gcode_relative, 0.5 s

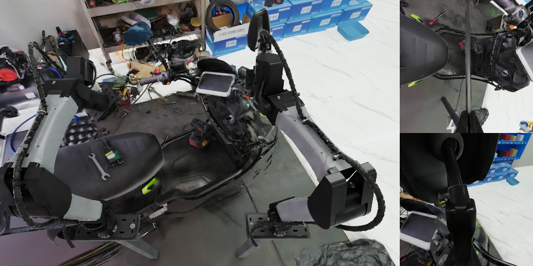R 426 -231 437, 94 -13 -32, -10 -99 10, 12. L 344 251 348, 50 -23 -84, 48 -73 49, 5. Camera -166 -31 950, 55 0 -83, -1 -100 -1

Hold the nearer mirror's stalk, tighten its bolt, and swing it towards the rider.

T1 G91 G1 X-1.2 Y0.4 Z0.8 A0.1 B0.1 C0.3 S49.8
T2 G91 G1 X-45.6 Y92.8 Z-92.9 A22.5 B7.3 C6.2 S0.0
